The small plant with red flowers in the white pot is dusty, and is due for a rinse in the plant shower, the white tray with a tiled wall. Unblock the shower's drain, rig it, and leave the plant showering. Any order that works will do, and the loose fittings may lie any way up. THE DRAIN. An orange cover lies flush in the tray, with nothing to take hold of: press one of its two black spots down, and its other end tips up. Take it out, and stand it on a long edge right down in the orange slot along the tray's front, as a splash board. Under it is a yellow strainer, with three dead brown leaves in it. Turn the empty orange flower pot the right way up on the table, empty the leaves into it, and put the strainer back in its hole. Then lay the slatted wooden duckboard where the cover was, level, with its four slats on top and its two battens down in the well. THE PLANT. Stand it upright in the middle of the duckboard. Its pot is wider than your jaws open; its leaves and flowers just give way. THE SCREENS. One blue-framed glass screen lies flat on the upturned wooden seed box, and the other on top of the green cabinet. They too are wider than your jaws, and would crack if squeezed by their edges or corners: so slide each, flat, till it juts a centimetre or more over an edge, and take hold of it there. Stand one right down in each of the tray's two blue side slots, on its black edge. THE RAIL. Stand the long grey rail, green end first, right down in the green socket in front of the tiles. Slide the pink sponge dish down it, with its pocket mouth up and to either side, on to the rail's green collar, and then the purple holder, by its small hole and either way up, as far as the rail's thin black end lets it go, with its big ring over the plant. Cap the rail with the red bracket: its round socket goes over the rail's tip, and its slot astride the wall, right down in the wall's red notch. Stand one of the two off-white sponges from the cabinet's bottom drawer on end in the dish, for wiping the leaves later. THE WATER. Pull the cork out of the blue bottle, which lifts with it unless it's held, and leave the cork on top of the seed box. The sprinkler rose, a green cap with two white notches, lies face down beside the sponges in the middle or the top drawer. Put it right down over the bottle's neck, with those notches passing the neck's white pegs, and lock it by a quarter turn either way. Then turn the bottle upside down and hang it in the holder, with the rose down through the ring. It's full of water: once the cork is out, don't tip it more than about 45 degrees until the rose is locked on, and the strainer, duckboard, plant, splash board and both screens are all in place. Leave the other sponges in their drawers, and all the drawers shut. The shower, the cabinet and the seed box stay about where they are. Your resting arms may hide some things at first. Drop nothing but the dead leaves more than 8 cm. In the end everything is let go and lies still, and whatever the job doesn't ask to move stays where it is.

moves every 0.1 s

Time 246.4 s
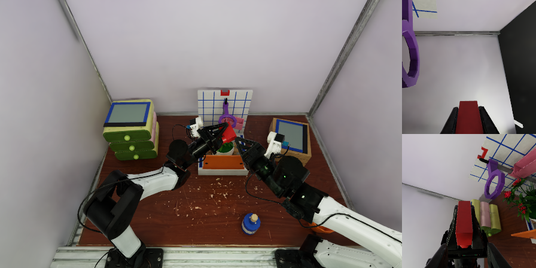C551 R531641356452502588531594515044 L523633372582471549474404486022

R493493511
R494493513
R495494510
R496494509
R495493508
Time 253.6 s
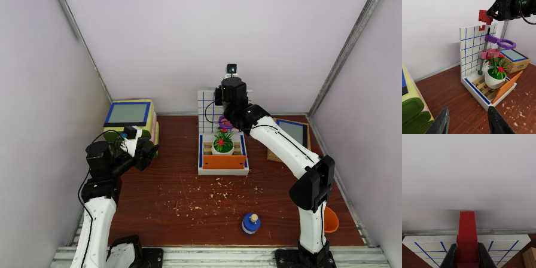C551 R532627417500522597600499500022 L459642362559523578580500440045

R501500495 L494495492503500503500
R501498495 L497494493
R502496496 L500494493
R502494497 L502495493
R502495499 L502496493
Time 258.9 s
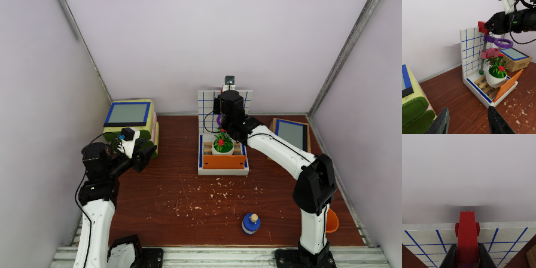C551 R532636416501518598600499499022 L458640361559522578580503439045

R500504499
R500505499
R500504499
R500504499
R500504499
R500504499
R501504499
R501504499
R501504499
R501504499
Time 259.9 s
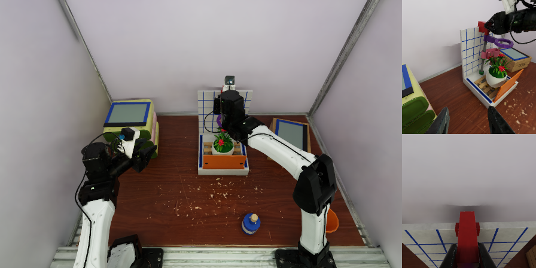C551 R532636416501519598600499499022 L458640361559522578580503439045

R501504499
R500504499
R500504499
R500504499
R500504499
R500504499
R500504499499500499517
R500504499499500499517
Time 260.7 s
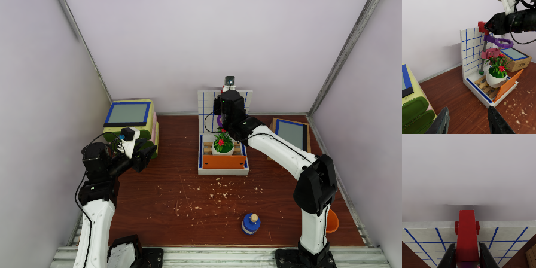C551 R532638416501521598600498500031 L458640361559522578580503439045

R499502500500501500513
R498491502503501502500
R498487503505501503500
R499487503505501503500
R499484489504501504500
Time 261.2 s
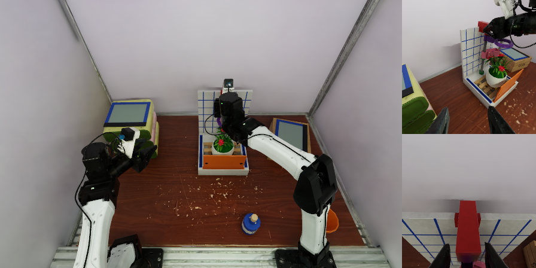C551 R532640415501523597600496500038 L458640361559522578580503439045

R500482474504501503500
R501485473503501503500
R510487469499500498500
R520492470496499493500
R533506484491496486495
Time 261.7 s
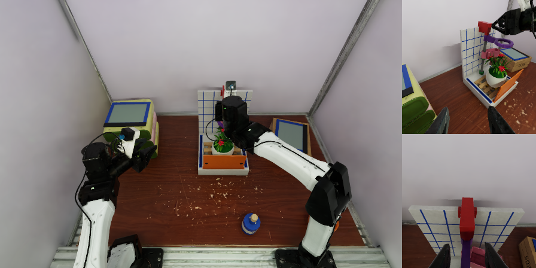C551 R533634404499522598600495503037 L458640361559522578580503439045

R539517498488492481495
R529520507489492484500
R532528513487492482493
R529530513485490482493
R525527512486489483500
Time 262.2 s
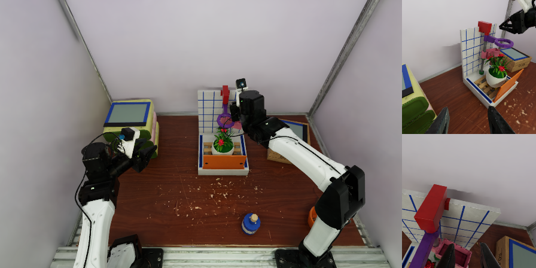C551 R547637408498534594597477511027 L458640361559522578580503439045

R527523513486488484494
R531521516487488485494
R529523517487488485500
R530530517486488485493
R529536517484488485493
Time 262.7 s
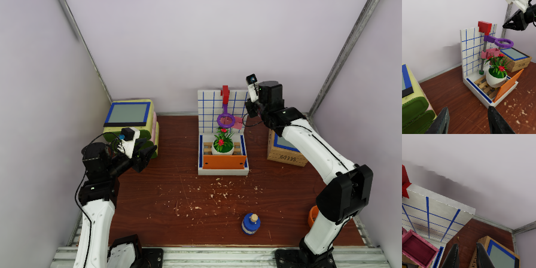C551 R561638414496545589590464523017 L458640361559522578580503439045

R530538516484488485500
R532536515485488486494
R533536514485487486494
R532534513485487487500
R532535513486487487500
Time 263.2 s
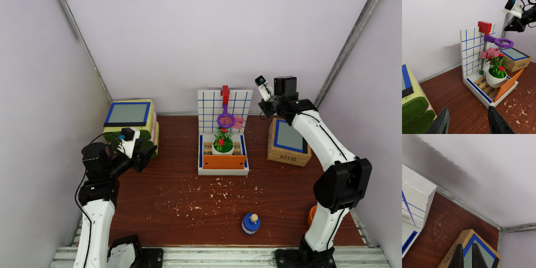C551 R576645421496557582580453537008 L458640361559522578580503439045

R532538512486486488500
R532539510485486488500
R532540511486486488492
R532540510486486488492
R529540508486486489500
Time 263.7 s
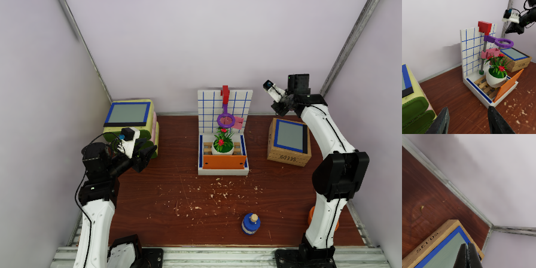C551 R590654427497567574567447552000 L458640361559522578580503439045

R530541508486485489500
R530544508486485489500
R528543507487485490500
R528546506487485490500
R528547506487484489500
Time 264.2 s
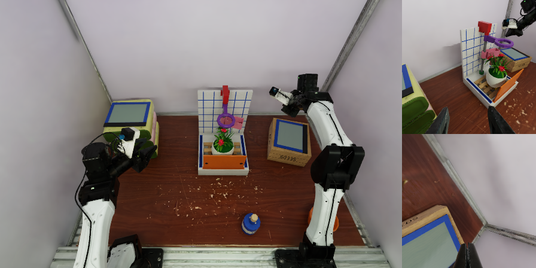C551 R602664432498575566551444566000 L458640361559522578580503439045

R526545505488485490500
R526547505488486491500
R524549503489487492500
R522547503490488494500
R516541501491490496500
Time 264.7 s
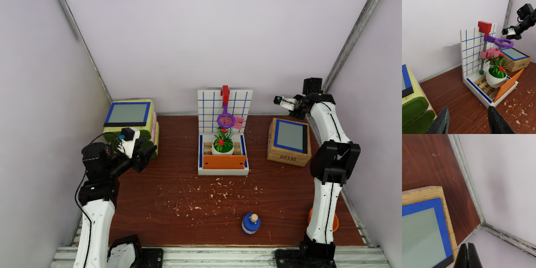C551 R612674435500580560535444575000 L458640361559522578580503439045

R512537501492492498500
R507534499493494499500
R505532498493495500500
R504532498493496501500
R505534499493497502500
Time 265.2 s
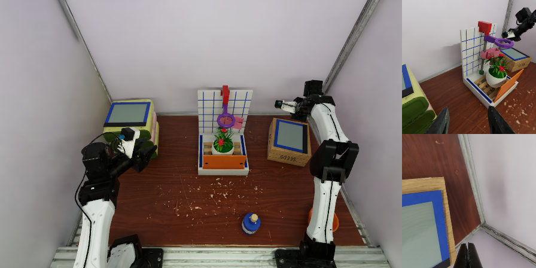C551 R615680436500582557527445579000 L458640361559522578580503439045

R505534499494498502500
R506531499494498502500
R505529499495498502500
R505531499495498502500
R504529499495498502500
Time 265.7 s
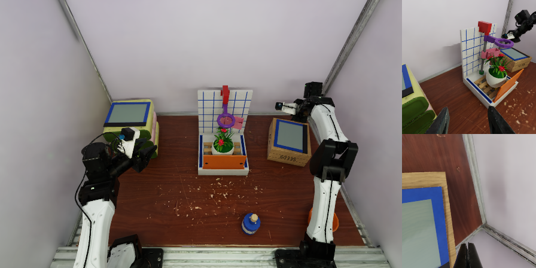C551 R616683436501583556525445580000 L458640361559522578580503439045

R502529497494499503500
R501530496494499503500
R501530496494499503500
R501529496494499503500
R501528496494499504500
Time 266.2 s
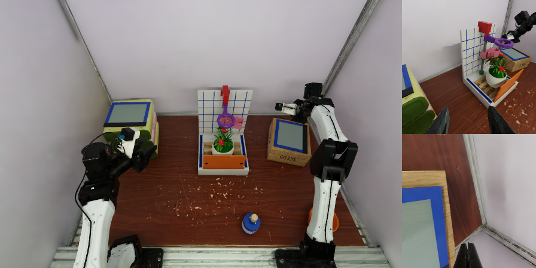C551 R616684437500583556525445580000 L458640361559522578580503439045

R501525496494499503500
R500518496495500502500
R499509496497500501500
R497501497
R498498498
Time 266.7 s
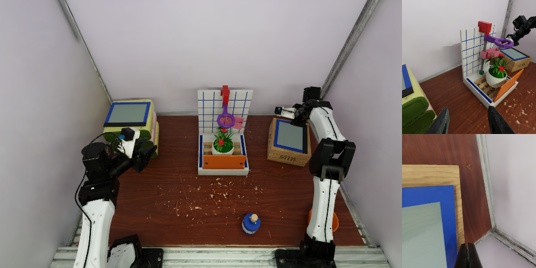C551 R617692436498585552526450583000 L458640361559522578580503439045

R498495499
R499495499
R500495499
R500494500
R500494500
R500495500
R501495500
R501495500
R501495500
R500495501
R500495501
R500495500
R501495500
R501496500
R500497501
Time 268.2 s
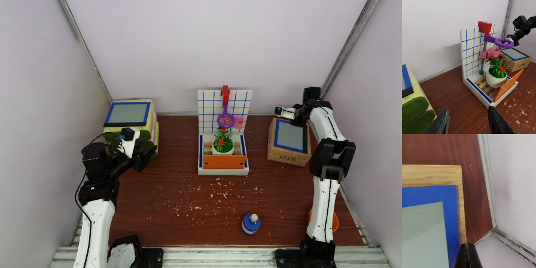C551 R617692436498586551526451583000 L458640361559522578580503439045

R500499502
R500503502
R501505501
R500507501
R500507502
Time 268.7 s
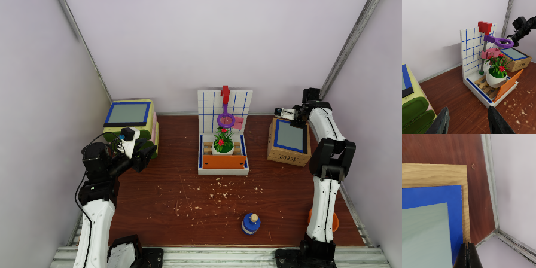C551 R617694435498586551526452584000 L458640361559522578580503439045

R501505504
R501505504
R501507502
R500509501
R501509501
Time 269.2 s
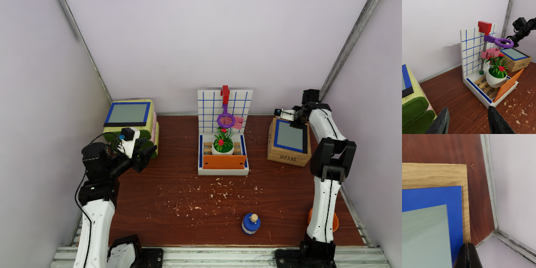C551 R617694435498585552526450583000 L458640361559522578580503439045

R501509501
R501509501
R500509500
R500509500
R500509500
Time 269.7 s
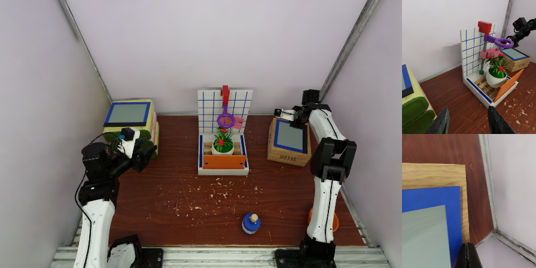C551 R617694436498585553526449582000 L458640361559522578580503439045

R501509499
R501509499
R500508499
R500508498
R500508498
R498508497
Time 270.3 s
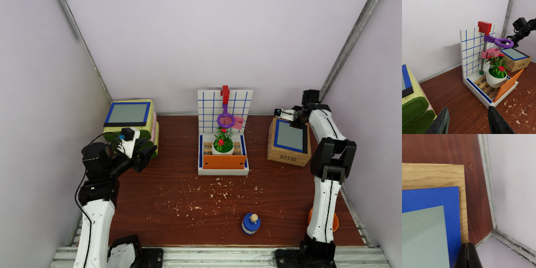C551 R617694436498584554526448582000 L458640361559522578580503439045

R496508496499500501500
R496509493
R496509490
R495510486497500501500
R493510482496500501500
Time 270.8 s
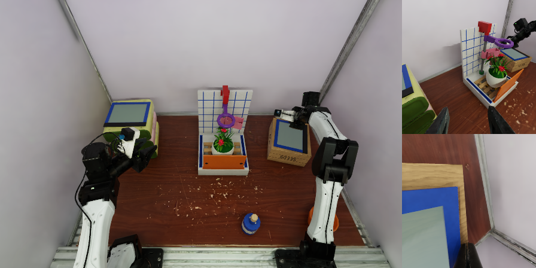C551 R617694436499581558526444579000 L458640361559522578580503439045

R492510478494500501500
R491509475493500501500
R490510473492500502500
R490510471492500502500
R489511471491499502500
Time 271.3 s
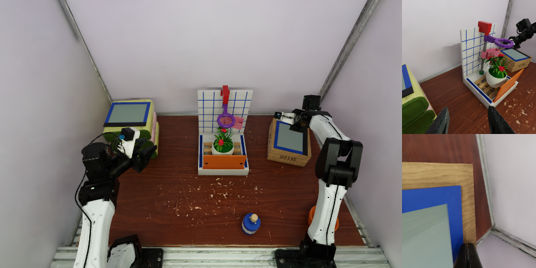C551 R616693432500580560526442577000 L458640361559522578580503439045

R489511473491499501500
R489512475491499501500
R489512475491499502500
R489513475490499502500
R489514474490499502500
